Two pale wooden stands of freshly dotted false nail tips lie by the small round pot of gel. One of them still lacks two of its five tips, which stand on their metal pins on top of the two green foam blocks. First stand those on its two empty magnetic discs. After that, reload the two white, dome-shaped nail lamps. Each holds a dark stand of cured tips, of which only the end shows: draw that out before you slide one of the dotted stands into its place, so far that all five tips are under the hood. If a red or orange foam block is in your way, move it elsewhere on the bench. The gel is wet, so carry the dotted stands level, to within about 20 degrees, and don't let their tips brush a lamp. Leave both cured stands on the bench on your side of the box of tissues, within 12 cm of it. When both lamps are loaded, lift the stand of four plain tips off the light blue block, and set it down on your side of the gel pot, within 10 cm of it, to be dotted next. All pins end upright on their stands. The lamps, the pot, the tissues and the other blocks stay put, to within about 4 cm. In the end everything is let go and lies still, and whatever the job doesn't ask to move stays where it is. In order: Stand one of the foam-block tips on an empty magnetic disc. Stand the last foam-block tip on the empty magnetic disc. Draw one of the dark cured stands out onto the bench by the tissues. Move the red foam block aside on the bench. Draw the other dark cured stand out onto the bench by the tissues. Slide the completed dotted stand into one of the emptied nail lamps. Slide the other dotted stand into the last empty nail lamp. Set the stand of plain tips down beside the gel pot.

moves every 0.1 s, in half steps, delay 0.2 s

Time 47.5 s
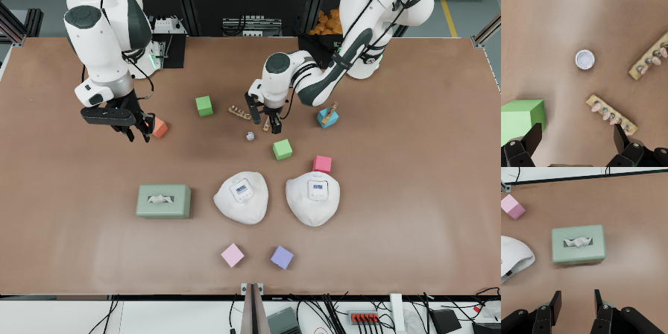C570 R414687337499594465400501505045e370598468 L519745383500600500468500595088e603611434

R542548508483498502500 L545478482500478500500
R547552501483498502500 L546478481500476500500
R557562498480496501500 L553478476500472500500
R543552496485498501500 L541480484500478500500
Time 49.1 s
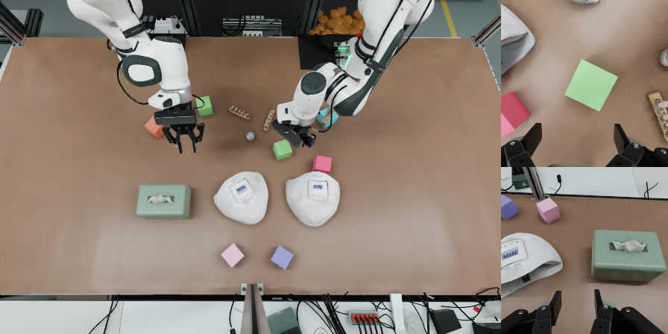C570 R444717339505578437400498490045e376601448 L544743365501600500428500569088e611608435

R571550486489482492500 L539482485499478503500
R576550486486478494500 L541482484501476502500
R584556484481474494500 L549482477501472502500
R565544487488482495500 L539482485501478502500
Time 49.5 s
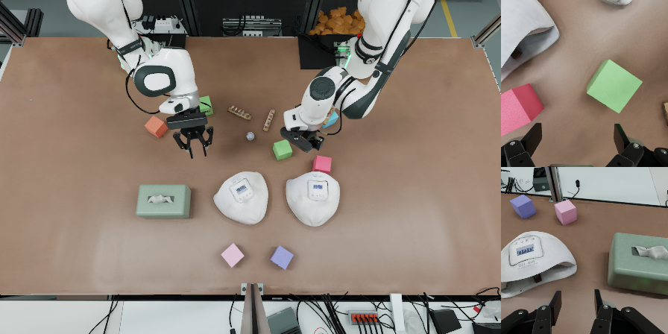C570 R453724338513573433402499480045e377605438 L550743361501600500420501560089e612608435

R569548485488482495500 L538482483501476502500
R572550484486480494500 L538482483501474502500
R581558484482476491500 L544482476501472502500
R566546489487482493500 L534482483501478502500
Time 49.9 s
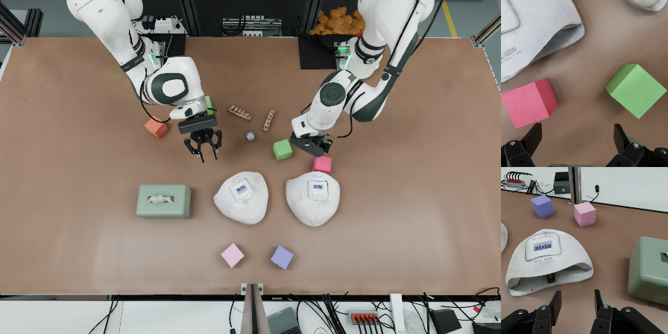C570 R461731336522568430405499470045e379610429 L556743357501600500413501550089e613608435

R563558488489484492500 L535482480501478502500
R560566485489484492500 L535480476501474502500
R560570485489484492500 L536480473499472503500
R549560491492488493500 L529480477499478503500
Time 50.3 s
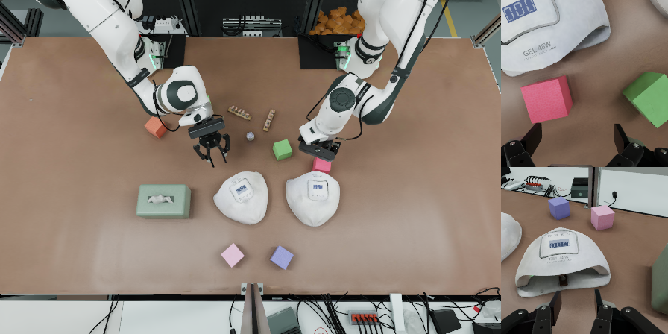C570 R470738335530562428408499461045e382616420 L563744353501600500408501539089e615608434

R540558491496492496500 L523486479501482502500
R531550491497494495500 L516490483501484502500
R525542492497494495500 L512494483502486504500
R521538494497496495500 L508496485502488504500
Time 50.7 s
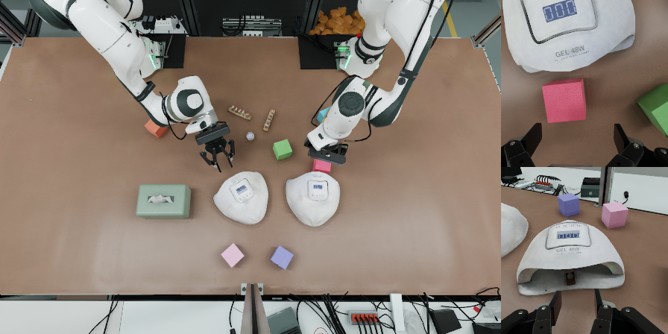C570 R474748333535560428410499456045e383623413 L568744350501600499404502529089e616608434

R520532495 L505498484502490504500
R518528495 L502500486502492504500
R517524498 L500502487502492504500
R517522498 L497504486502492504500
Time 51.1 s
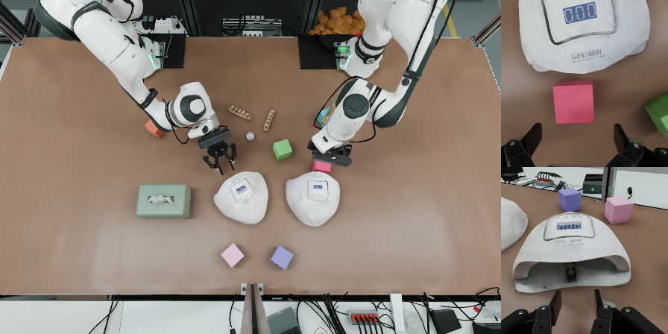C570 R476753332536559428411499455045e384627409 L571744348502600499403502523089e616608433

R515520499 L497506486502492504500
R515520499 L497506486502494504500
R515516499 L495506487504496503500
R513510500 L492504488
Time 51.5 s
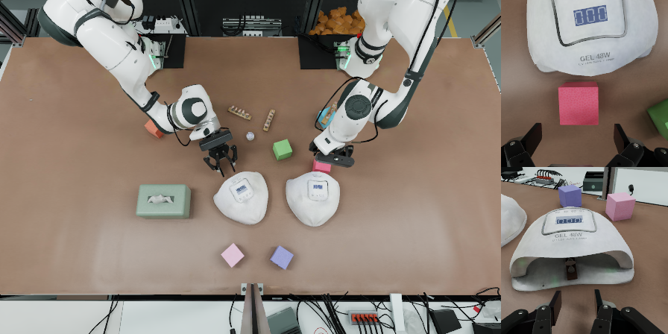C570 R477756332536559428411500455045e384630407 L573744347502600499402502520089e617608433

R512506501 L490502489
R512504501 L488500490
R510502502 L489500492
R510502502 L489500492
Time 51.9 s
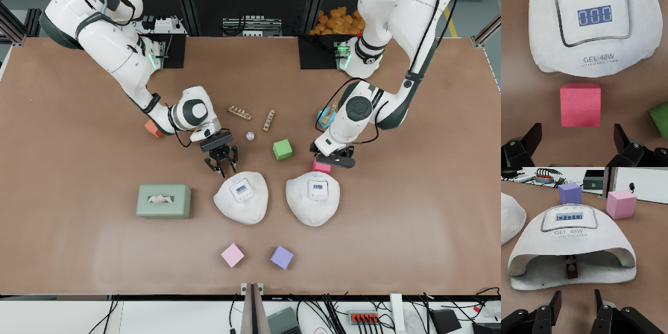C570 R477757331536559428411500455045e385631406 L573745347502600499402502519089e617608433

R508504503 L490500494
R505504502 L494500496
hold
hold
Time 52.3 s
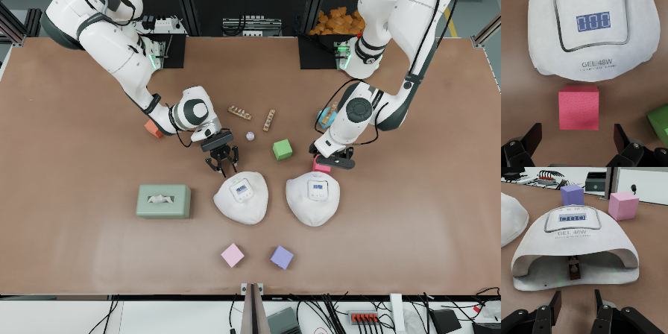C570 R478758332537558428411500454045e385631406 L572745345501600499402501518089e617609432

L500498504
L500498504
L500498504
L499498503
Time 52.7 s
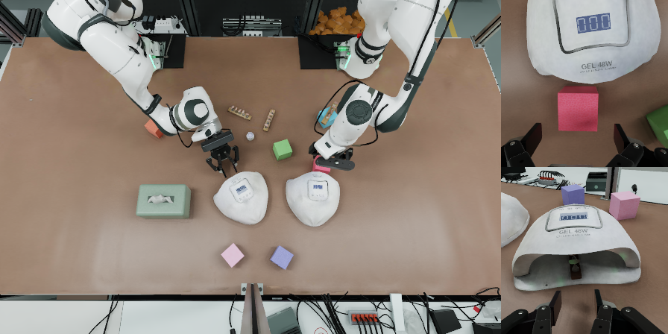C570 R479758332538558428411501454045e385632405 L572745345501600500402501518089e616609431

hold
hold
hold
hold
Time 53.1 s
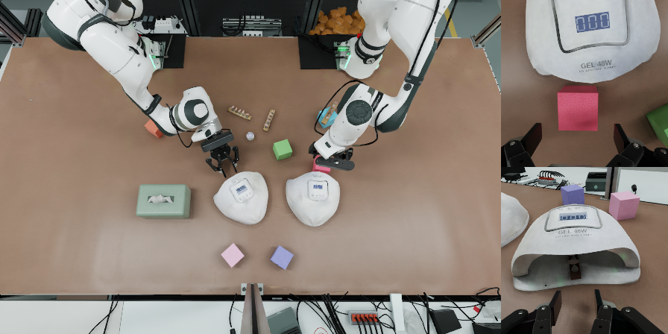C570 R478758332538558427411500454045e385632405 L572745345501600500402500519089e616609431

R509500487504492503500 L500510500
R519504475510486506500 L503522496
R526506462513482509500 L503538492498498501500
R529510456514480511500 L504548489
R525514465512486510500 L504546485
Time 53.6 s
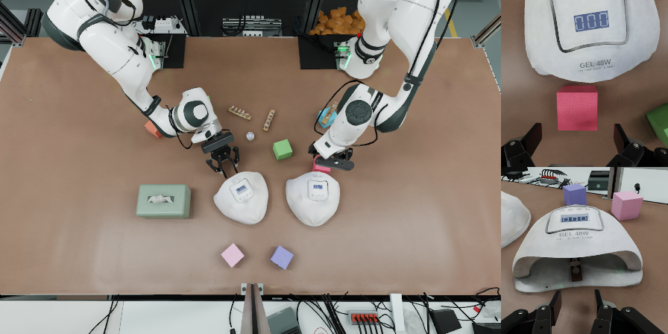C570 R479757330539559430413501452045e385633405 L572745346501600501402500519089e616609430

R526520471511488508500 L504544482
R525520478511490508500 L505536479
R525518483511492508500 L504532478
R521514483510492506500 L504528478495498498500
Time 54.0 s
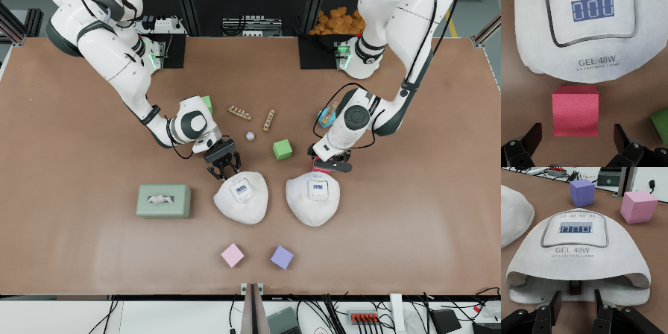C570 R482758325543563435416500445045e386636402 L572751346500600502402499518089e616611428

R519512484509494504500 L503528479495498498500
R517512485506496504500 L503528480495500498500
R515514486506496504500 L503530480492500497500
R513514491506496504500 L503526480492500497500
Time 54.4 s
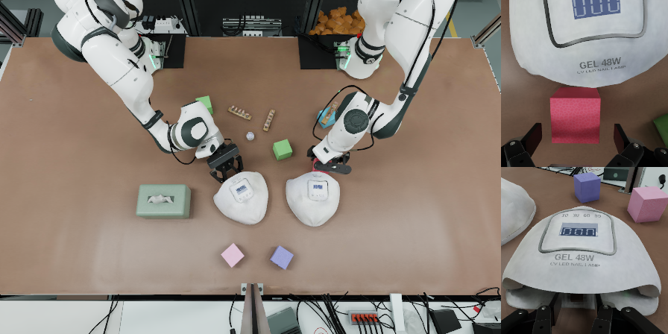C570 R484759322543566439418500442045e388640401 L572754346499600503402499518089e616613425

R511510495505498502500 L504520482492500497500
R508506498 L504514482492498497500
R506504499 L504510482492498497500
R505502502 L504510482494498496500
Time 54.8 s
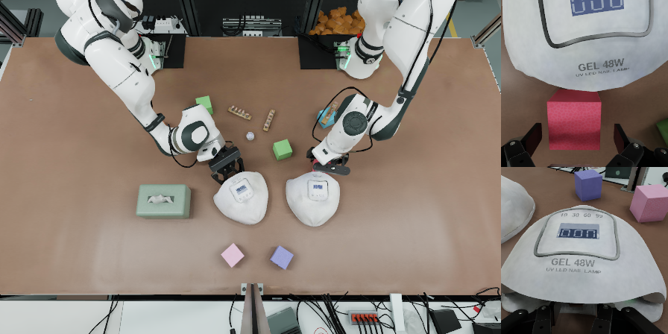C570 R485761320543567440419500442045e389642400 L572756346499600503402498518089e616614424

R505502502 L505510484494498496500
R505502502 L503510487495498498500
L500508491
L500504496
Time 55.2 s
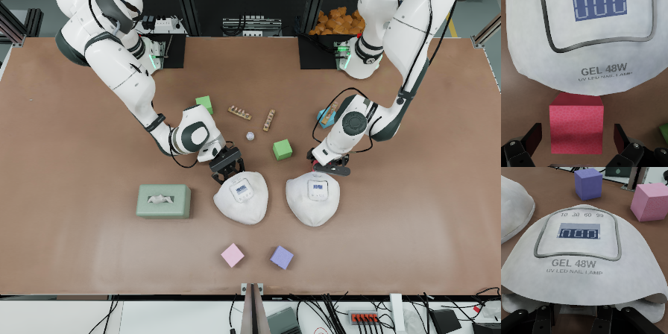C570 R486761320543568440419500442045e389643400 L572756344500600501402500518089e615614424

hold
hold
hold
hold
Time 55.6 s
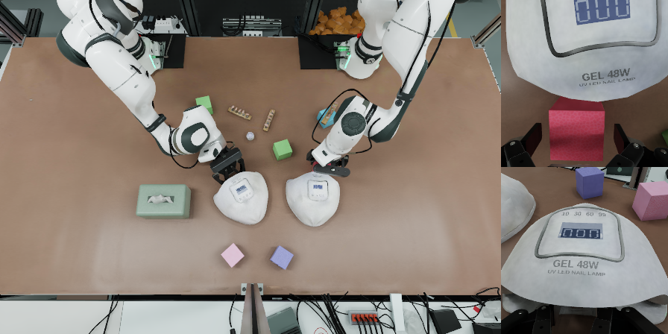C570 R486761320543568441419500441045e389643400 L572758343500600500402500517089e615615423

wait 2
R497498499500500500460 L501498502500500500460
R497498499500500500460 L501498502500500500460
R497498499500500500460 L501498502500500500460
R498500501500500500472 L501498502500500500460
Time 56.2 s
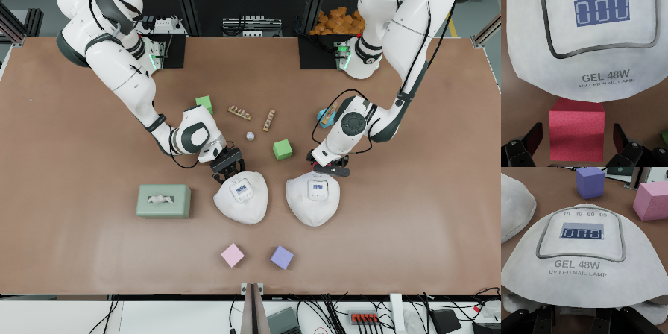C570 R487761321543568441419500441036e389643399 L572757343500600500402500517079e615615423

R498500501501500502482 L501500502500500500460
R499500503501500502482 L501500502500500500460
R498500501500500500482 L501500502500500500460
hold
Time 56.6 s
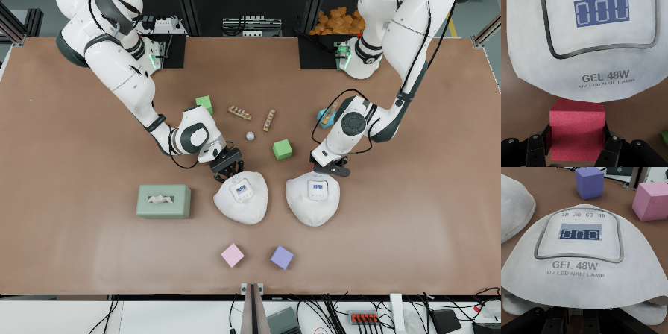C570 R486761320543569441419500441017e389643399 L572757343500600500402500517059e615615423

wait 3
R486494525 L505488511
R472488548 L507478519
R461484574 L519472520
R449482591 L530466520
R442478599 L539462520
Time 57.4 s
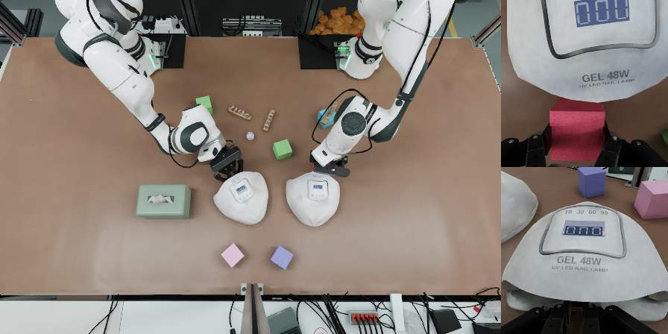C570 R486761323544569442420501441017e387642400 L572757343500600500402500517059e615615423

R453478575 L534468519
R448474571495504503490 L540470518503500501490
R446470570494506501490 L546472515
R440468577493506499490 L554472513503500501490
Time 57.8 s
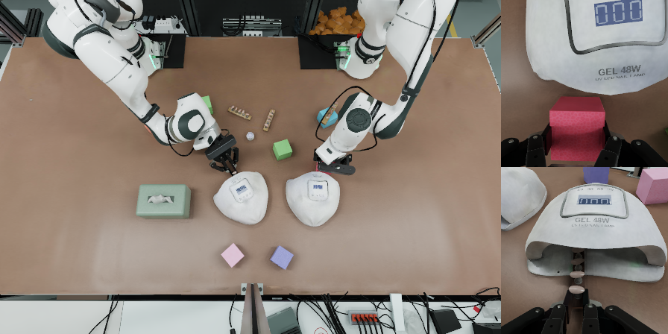C570 R481761335544570444420502440017e383636402 L576754344501600498401501516059e617612426

R446468561491506500490 L546474515
R428468543491512500490 L546476515
R412468525491518500490 L546476515505500502490
R398470516491524500490 L549478513
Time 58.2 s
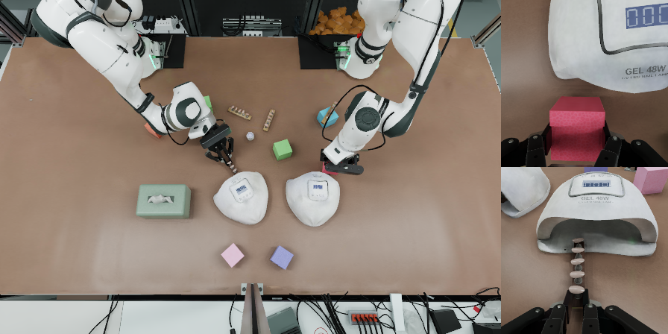C570 R475761346543571444419502441017e379629406 L582752343501600498401502515059e619611427

R415470509491520500490 L542480512
R412470504491522500490e470450542 L542484512
R410468499492524497490e471452544 L540486513504500503490
R399470495492528497490 L542488512
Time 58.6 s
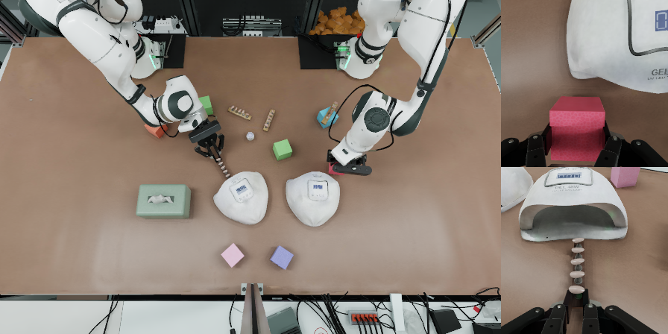C570 R463760348537571440414501449017e376624410 L588751342502600498401502514059e620610428

R412474495493524499490 L535488511
R410474494493526499490 L534488510
R410470494493528499490 L535492507504500504490
R401470494493530499490 L537494506
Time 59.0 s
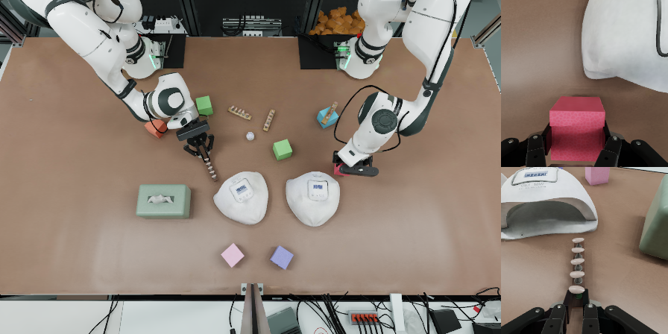C570 R451760348530571436409501458017e371620413 L594752341502600498401502513059e622610428

R415470496491526500490 L530494507
R408472495491526500490 L529498508
R403472495491528500490e483462547 L526500507503500505490
R392474494494530501490e479464547 L528504506
